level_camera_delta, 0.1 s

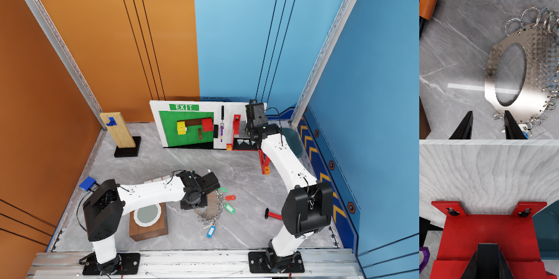R 161 633 592, 2 66 75, 100 0 -3, 20. L -73 818 333, -3 98 21, 99 0 11, 37. Camera 888, -1 77 64, 100 1 0

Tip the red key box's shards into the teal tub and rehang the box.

R499491506504500501480 L500500500500500500499
